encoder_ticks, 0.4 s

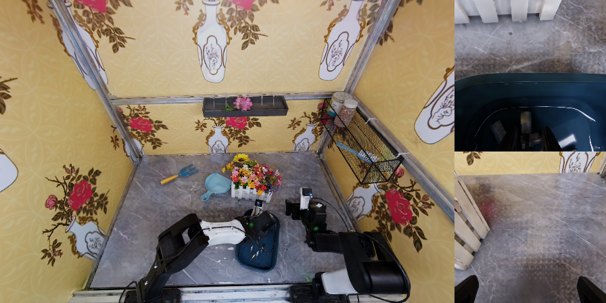R joints -1 84 14 43 -2 2, 350 -307 83, 90 1 -43, 0 -100 -3, 93. L joints -64 122 77 -14 -20 -41, 271 -116 31, 53 -28 -80, -33 -94 11, 24. Camera -104 13 892, 70 0 -71, -2 -100 -2
2041,3000,2210,2540,2028,2069,93,1318,3436,2926,1891,1815,1583,24

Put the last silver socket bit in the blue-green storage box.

2041,3000,2211,2540,2028,2069,93,1302,3392,2935,1850,1793,1573,24
